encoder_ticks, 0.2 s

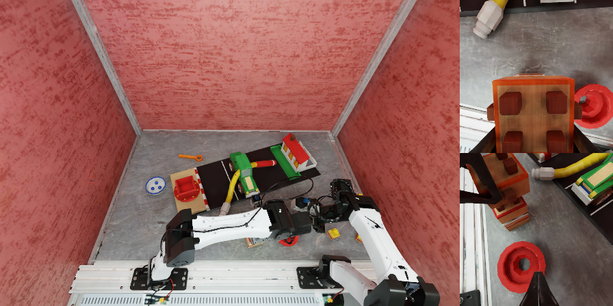R joints -5 59 44 -67 -44 -78, 172 -201 141, 16 69 -71, 97 -23 0, 0. L joints -78 115 107 -82 -20 -95, 132 -61 144, 33 6 -94, 28 -96 3, 63. Camera -119 58 886, 63 -1 -78, -1 -100 1
1991,2720,2548,1285,1542,1156,0,1157,3358,3266,1117,1820,964,63

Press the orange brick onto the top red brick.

1991,2720,2548,1285,1542,1156,0,1151,3354,3255,1107,1806,964,22
